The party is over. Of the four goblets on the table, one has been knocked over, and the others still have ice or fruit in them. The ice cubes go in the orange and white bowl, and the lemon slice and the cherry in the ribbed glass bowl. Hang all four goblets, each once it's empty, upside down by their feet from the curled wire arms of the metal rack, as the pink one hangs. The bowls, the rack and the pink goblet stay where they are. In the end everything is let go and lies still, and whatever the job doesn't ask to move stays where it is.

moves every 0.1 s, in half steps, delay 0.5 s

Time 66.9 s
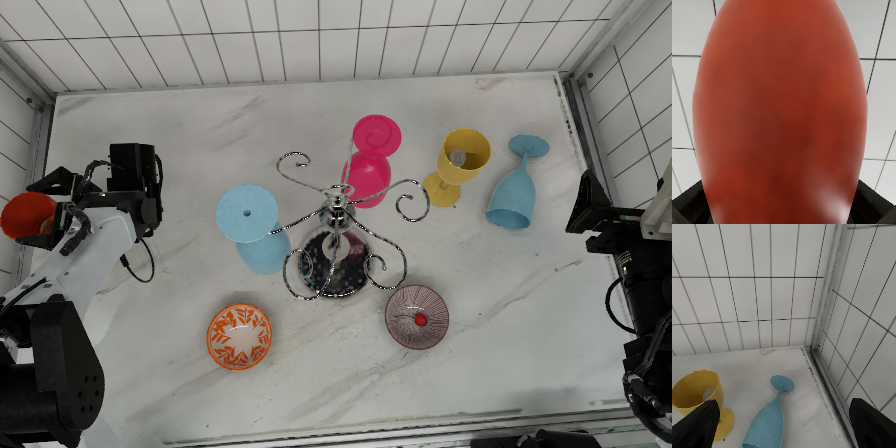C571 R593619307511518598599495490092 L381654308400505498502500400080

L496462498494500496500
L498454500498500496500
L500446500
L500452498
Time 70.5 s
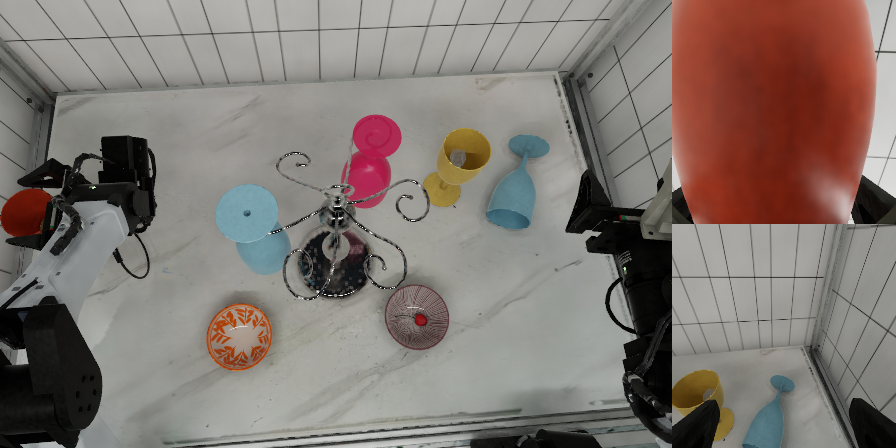C571 R593619307511518598599495490092 L379651308400506497503501400091

L494564498489502491500
L494560498489502489500
L494556496489502489500
L496532498495502490500
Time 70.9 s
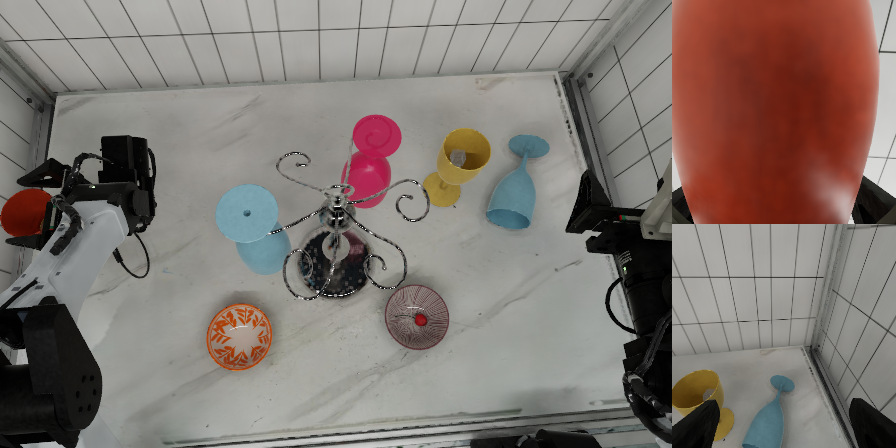C571 R593619307511518598599495490092 L379651308400506497503502400091

L498512502498502492500
L500510502498502494500
L500510502498502494500
L500510504498502494500
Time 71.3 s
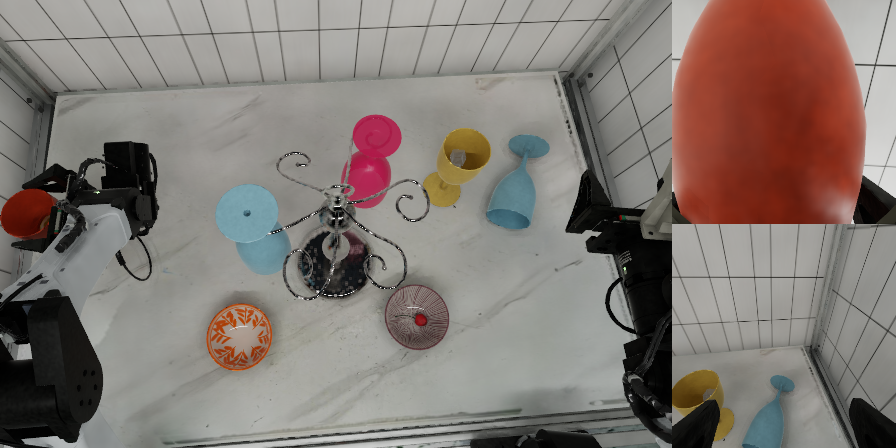C571 R593619307511518598599495490092 L379656308400507496504501400091

L500510504498502494500
L500510504498502494500
L500512502498502494500
L500512502498502494500
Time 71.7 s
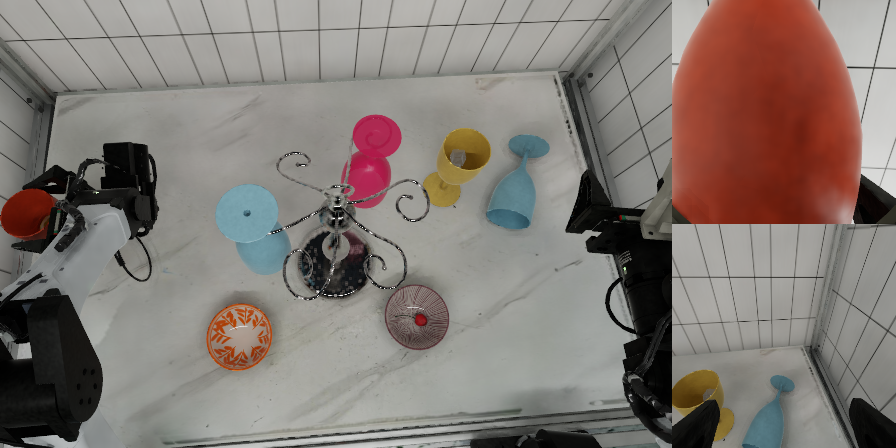C571 R593619307511518598599495490092 L378656308400507496504500400091

L500510502
L500506502
L500504500
hold
